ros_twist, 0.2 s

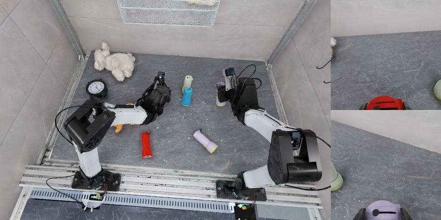R 435 -227 149, 86 25 -45, 32 -94 9, 36. L 432 58 126, 93 -2 -36, -4 -100 -6, 37. Camera -113 8 840, 50 3 -87, 6 -100 1

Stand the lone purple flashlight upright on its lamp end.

right_twist: {linear: {x: 0.061, y: 0.014, z: -0.041}, angular: {x: 0.24, y: -0.45, z: -0.23}}
right_gripper: {position: 0.000}
left_twist: {linear: {x: 0.100, y: 0.008, z: -0.102}, angular: {x: 0.03, y: -0.49, z: -0.01}}
left_gripper: {position: 0.000}
